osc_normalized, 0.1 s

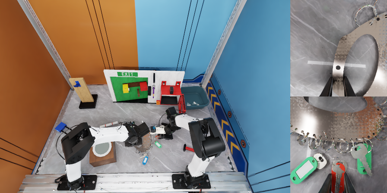R 258 -156 15, -3 49 -87, 100 8 1, 21. L 220 8 15, 22 0 -98, 9 -100 2, 20. Camera -123 -69 888, 64 0 -77, -1 -100 -1

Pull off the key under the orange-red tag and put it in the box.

[-0.001, -0.009, 0.003, 0.010, -0.006, 0.004, 1.00, -0.002, 0.012, 0.001, 0.000, 0.000, 0.000, 0.77]
